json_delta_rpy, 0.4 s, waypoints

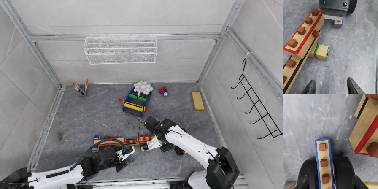R 208 -192 107, 13 -24 -96, 97 24 7, 57. L 150 1 91, 31 -77 -56, -93 -38 0, 44. Camera -67 -30 912, 61 -4 -79, -5 -100 2

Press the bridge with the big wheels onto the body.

{"right": {"position": {"x": 0.3, "y": -18.1, "z": -11.1}, "rotation": {"roll": -8.4, "pitch": 1.9, "yaw": 1.3}}, "left": {"position": {"x": 2.5, "y": -6.2, "z": 9.9}, "rotation": {"roll": -2.6, "pitch": -1.7, "yaw": -0.2}, "grip": 0.51}}
